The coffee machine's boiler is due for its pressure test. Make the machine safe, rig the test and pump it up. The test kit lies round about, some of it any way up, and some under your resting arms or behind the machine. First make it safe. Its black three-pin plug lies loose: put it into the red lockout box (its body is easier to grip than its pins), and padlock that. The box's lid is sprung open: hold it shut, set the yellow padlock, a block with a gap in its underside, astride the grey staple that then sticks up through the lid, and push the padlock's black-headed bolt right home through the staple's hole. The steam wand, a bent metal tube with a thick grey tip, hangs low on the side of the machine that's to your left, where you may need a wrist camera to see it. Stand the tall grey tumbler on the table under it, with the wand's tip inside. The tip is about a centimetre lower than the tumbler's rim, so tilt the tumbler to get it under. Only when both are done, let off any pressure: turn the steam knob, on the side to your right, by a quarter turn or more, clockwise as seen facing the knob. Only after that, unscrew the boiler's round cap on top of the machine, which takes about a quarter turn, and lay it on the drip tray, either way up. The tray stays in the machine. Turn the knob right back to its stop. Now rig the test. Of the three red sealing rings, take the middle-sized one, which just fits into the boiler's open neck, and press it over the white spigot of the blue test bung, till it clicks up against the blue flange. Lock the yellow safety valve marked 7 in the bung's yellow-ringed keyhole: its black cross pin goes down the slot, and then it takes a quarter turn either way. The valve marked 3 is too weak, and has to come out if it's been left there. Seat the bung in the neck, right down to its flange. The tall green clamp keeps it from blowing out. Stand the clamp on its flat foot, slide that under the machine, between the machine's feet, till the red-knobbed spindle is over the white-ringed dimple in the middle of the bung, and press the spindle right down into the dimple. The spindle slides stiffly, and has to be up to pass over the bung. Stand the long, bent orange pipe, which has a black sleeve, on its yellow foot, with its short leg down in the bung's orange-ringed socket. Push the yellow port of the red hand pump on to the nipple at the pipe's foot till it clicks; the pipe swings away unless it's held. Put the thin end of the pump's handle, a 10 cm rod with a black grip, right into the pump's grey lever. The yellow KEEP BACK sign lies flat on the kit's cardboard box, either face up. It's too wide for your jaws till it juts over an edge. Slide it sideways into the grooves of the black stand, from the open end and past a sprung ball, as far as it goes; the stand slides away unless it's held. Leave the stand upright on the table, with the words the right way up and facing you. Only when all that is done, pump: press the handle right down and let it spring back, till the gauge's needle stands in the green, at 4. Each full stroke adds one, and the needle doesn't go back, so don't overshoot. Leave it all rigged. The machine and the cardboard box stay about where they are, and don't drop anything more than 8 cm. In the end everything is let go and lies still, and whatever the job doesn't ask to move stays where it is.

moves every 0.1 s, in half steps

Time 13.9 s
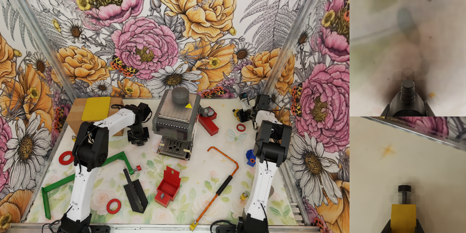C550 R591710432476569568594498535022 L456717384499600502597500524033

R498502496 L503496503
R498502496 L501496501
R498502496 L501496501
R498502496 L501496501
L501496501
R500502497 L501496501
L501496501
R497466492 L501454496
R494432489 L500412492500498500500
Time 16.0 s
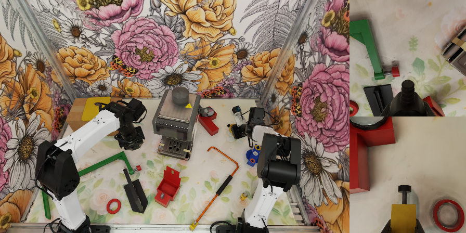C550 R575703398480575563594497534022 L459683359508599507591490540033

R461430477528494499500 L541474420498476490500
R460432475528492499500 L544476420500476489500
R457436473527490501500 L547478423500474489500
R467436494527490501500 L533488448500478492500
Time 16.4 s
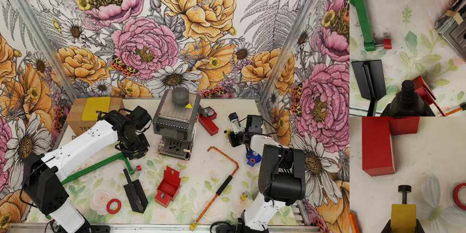C550 R569702387478575563593497537022 L467677346514599510587483547033

R466438495527490504500 L534490453500478492500
R463442492526488505500 L537492447500478492500
R453446477524486507500 L545486435501476490500
R462444494524488504500 L533488451501480493500
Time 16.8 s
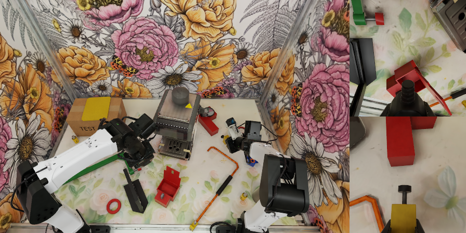C550 R564701379474574562591498541022 L475674336519597512582478552033

R457444490526486505500 L532494458503478494500
R454446481524486507500 L533504460503474497500
R450452468521484507500 L537510453504476498500
R444450466523484508500 L540516458504478498500
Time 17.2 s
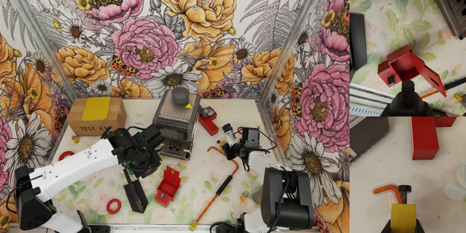C550 R558700371469572562589499546022 L482673328522597514578474557033

R443454464520484508500 L533524471504476501500
R438460457519482510500 L532532481504476504500
R454460481517488508500 L521530490504480504500
R453466480516488507500 L523554497502482510500
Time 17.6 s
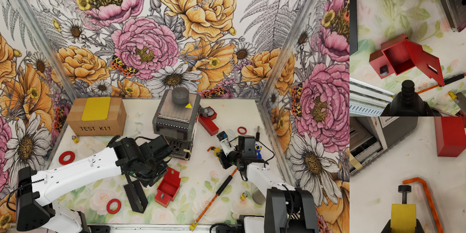C550 R551699362463570561585500552022 L487674323523596518572471562033

R446472476513488507500 L526578502500482517500
R447474474513488507500 L524582504499486518500
R452476484513492504500 L527590504499488518500
R459478494514496503500 L524588507500486517500
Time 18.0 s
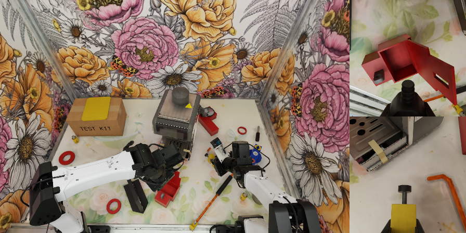C550 R543701354458571557581502558022 L492684323516597518570476567033

R460484498513496501500 L526588508502488518500
R470476508514498503500 L517578505500490517500
R471472516517500502500 L506552506502492513500
R468472519517500502500 L497528506503494508500
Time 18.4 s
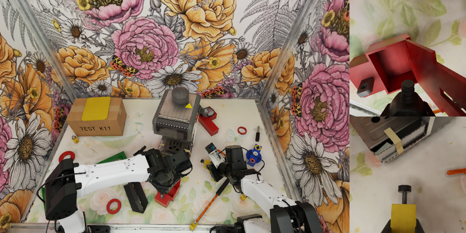C550 R538705349457574553580503560022 L497692323512598518569478569033

R466474518517498502500 L493520504503496508500
R471472522518500504500 L490520502502498510500
R475470526521502504500 L489520500502498510500
R475468529520502505500 L489520500502498510500
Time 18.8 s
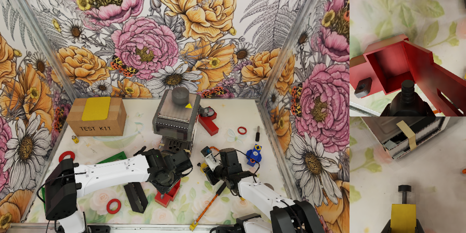C550 R535707346458575551579502562022 L497692324512597520568478570033

R477466530520502505500 L490520499500498508500
R475464532520502505500 L490518499499500507500
R475468529520500505500 L492512500
R478468529517500505500 L494506500
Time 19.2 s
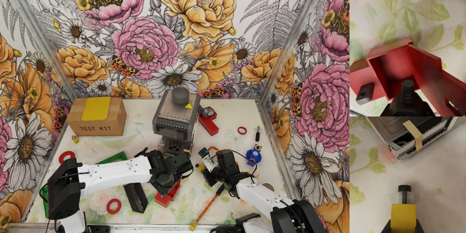C550 R533707345458575551578501562022 L496694324509598520569480570033

R484468531519502507500
R485466533519502507500
R487464534519502507500
R485464533517500508500
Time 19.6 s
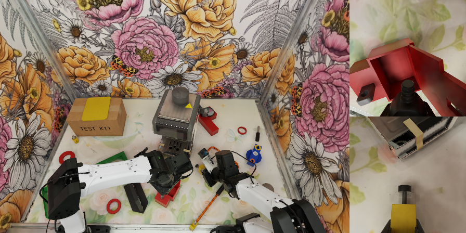C550 R533708345459575552579501562022 L496695324509598519569480570033

R485464533517500508500
R486464531516500507500
R488468527514500505500
R491474521510500504500
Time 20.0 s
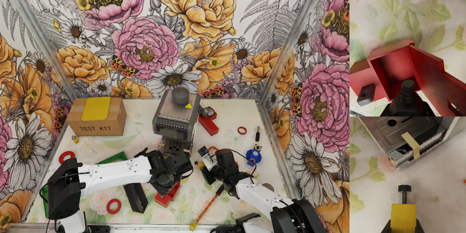C550 R532705348457571555579499562022 L496695324509598519569480570033

R493482516509500503500
R499492507
hold
hold
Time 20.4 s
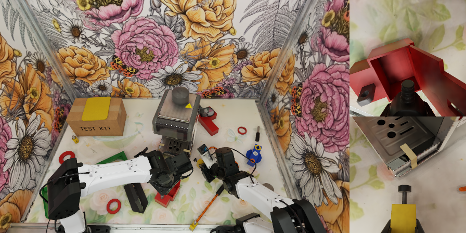C550 R531703349456569558579498562022 L496695324509598519569480570033

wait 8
R500524497 L500516500499500499500
R498544496497498500500 L501532501496500496500
R500546494 L504532501
R500536494 L510532504497500494500
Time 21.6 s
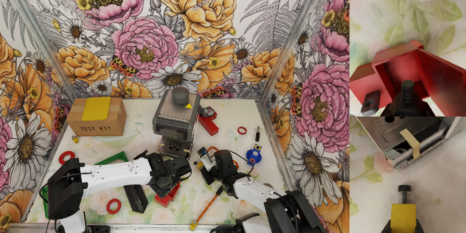C550 R531709348457572555579499562022 L494699323508598518570482569033

R497516503 L513530510500500494500
R496510507506500503500 L510536510
R497512503 L509530508
R499508499 L509524508
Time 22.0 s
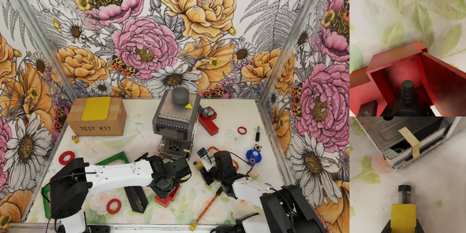C550 R531710349457570557579499562022 L495703323509598518570481569033

R499504499 L509520508
R498506496 L506522508
R500506494 L504526507
R500508494 L504526507
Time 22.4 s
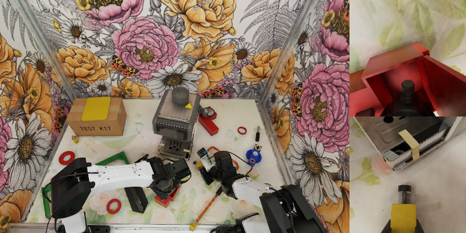C550 R531710349456569557579498562022 L495705323509598518570481569033

R501506496 L506524508
R500504497 L507518507
R500504497 L506512506
R500504497 L504508507
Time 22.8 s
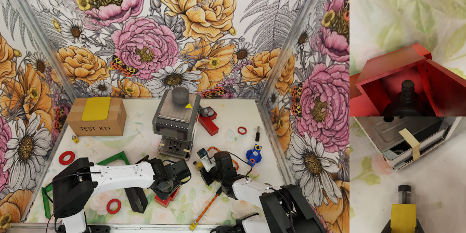C550 R531711349456569558579498562022 L495707323510598518570480569033

R500504497 L503508506
R501504496 L503508506
R501504496 L503508506
R501504496 L502506504
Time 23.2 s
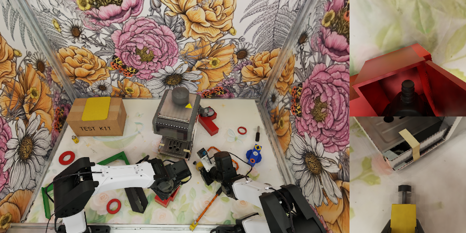C550 R531711349456569558579499562022 L496708323510598518569480569033

R501504496 L502504504
R501504496
R501504496
R501504496
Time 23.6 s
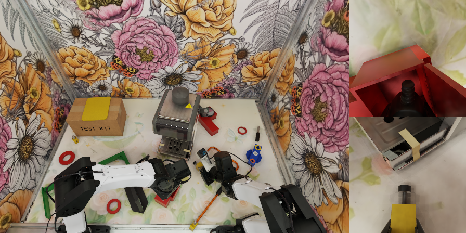C550 R531711349456569558579499562022 L496708324510598518569480570033

R501504496
R501504496
R501504496499498499520 L500498500500500500514
R501504496499498499520 L500498500500500500507
R501502499499498499513
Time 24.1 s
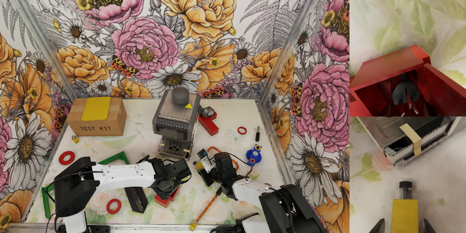C550 R531712348457570557579499562041 L496708324510598518569480570037

R499496504
R497494506
R499492507
R497492509
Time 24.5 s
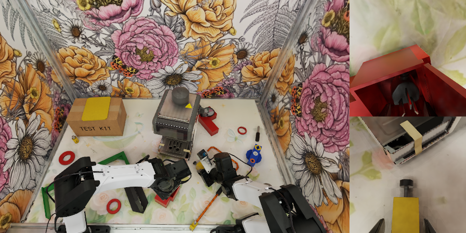C550 R531712348457571556579499562041 L496708324510598518569480570037

R497492509
R496492507
R497494506
R500496503
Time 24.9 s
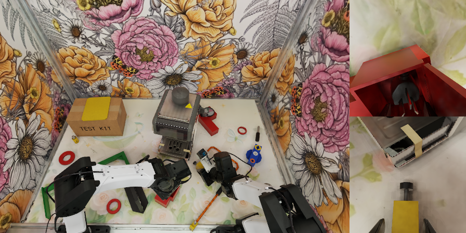C550 R531711349456570556578499562041 L496708324510598518569480570037

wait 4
R514478483 L499464499
R528456465 L499428499
R542444457499504504500 L503406497503506500500
R551452452492504506500 L507396496507510498500
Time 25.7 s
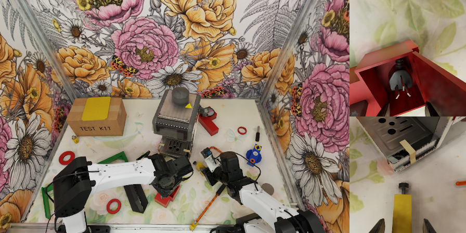C550 R535702346455565561579497561041 L497701324510598517570481569039

R564484462473508513494 L511404486514524500528
R570500473464510523494 L514414477518534504528
R569504483460512533488 L521422476526542505516
R560498483463508539488 L529420481528546502500
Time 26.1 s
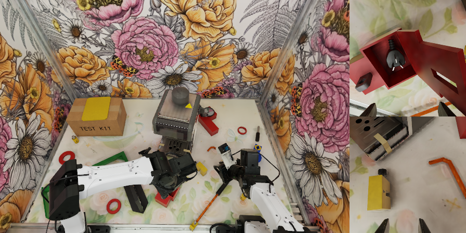C550 R549699346456569557586514550029 L500690321511597521580478556067

R553494485465506542488 L528422485530548504500
R551486488468506544488 L527420487531548502500
R548484488470508546488 L530424492531550502500
R548482488471508547490 L532430495531550502500
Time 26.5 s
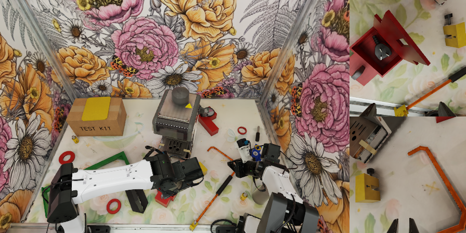C550 R562697348448568552585537537011 L505681318515595529591475533067

R522488483480504536493 L535436504530550504500
R495492479488498524495 L538444509530548504500
R477496475493494516500 L543460516528548505500
R478498479495494511500 L546476522528548508500
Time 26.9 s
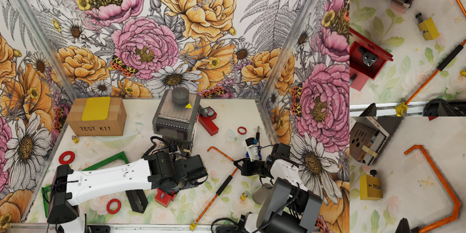C550 R566696348443566549582547532000 L510673320522591535596474508067

R484498485496496510500 L550492529526548511500
R487500488495498509500 L554496533524546509500
R490500490496498507500 L557500541524546507500
R493500493 L560504550523546505500
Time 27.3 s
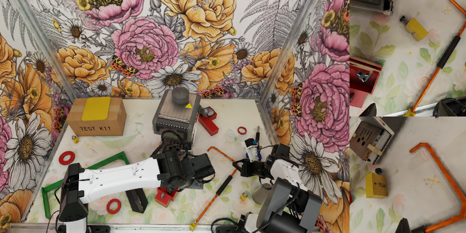C550 R564696346440565548580550533000 L516674323523590536597482484067

R496502496 L558512558520546505500
L559518557517548505500
L556530554510552507500
L555538550507552507500
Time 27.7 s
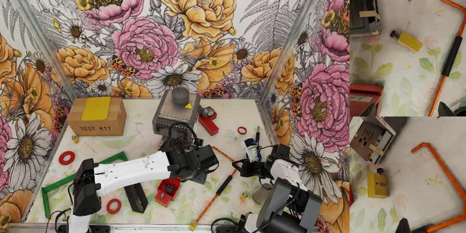C550 R564696346440564548580550533000 L521680331524591535592490463067

L552546550503554508500
L548554549502554510500
L540534533502540504500
L537532528500538503500
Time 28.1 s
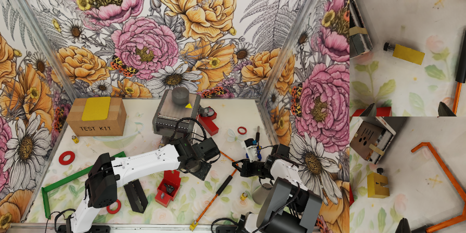C550 R564696346440564547580550533000 L524690339522594527583497444067

L534528525500534503500
L535528528500534503500
L524524521500524503500
L517524517499520504500
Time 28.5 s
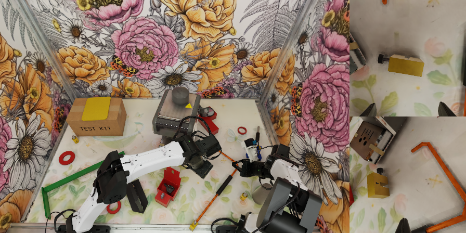C550 R564696346440564547580550533000 L527695342522595523575499434067

L519518512499518501500
L522516515500518500500
L517518514499516501500
L514518514499514501500
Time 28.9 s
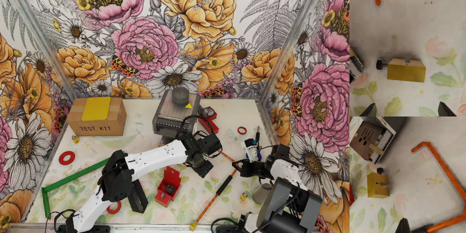C550 R564696346440564547580550533000 L528697344520596520569500428067

L516516512500512500500
L514516511500512500500
L516514512500510500500
L517510511500508497500
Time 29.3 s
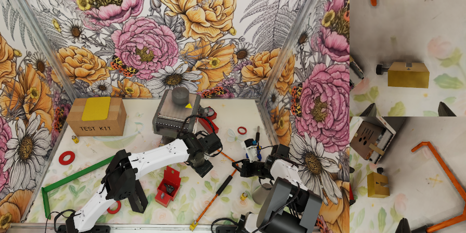C550 R564696346440564547580551533000 L529700345519596518566501425067

L514506508
L513502504
L514500503
L514500503
